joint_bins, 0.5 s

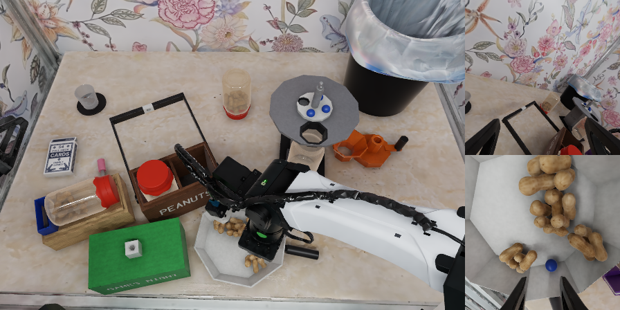R joints 54 103 73 -60 0 -12, 189 -42 64, 1 1 -100, 91 -41 0, 37. L joints 43 80 32 61 74 -46, 323 392 261, 86 -51 7, -46 -70 55, 92. Camera 3 -1 710, 51 3 -86, 3 -100 -2

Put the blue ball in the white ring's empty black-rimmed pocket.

120 123 126 127 126 84 71 128 128 128 128 128 128 245
